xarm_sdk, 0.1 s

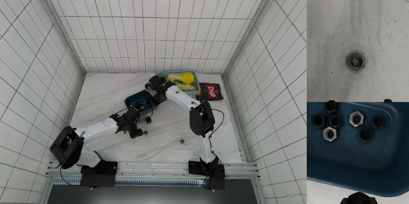R 390 -8 116, 25 24 -94, 68 -73 0, 20. L 202 81 79, 17 -39 -91, -91 -41 0, 43. Camera -180 -4 992, 55 1 -84, 1 -100 0
right.set_servo_cartesian([390.0, -7.8, 115.9, -179.9, -20.5, 43.1])
right.set_gripper_position(185)
left.set_servo_cartesian([201.8, 81.4, 78.7, 179.9, -25.0, -65.9])
left.set_gripper_position(393)

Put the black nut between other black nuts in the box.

right.set_servo_cartesian([391.3, -5.3, 115.5, -179.9, -20.6, 43.0])
right.set_gripper_position(0)
left.set_servo_cartesian([202.6, 81.2, 76.9, 180.0, -24.4, -65.7])
left.set_gripper_position(398)
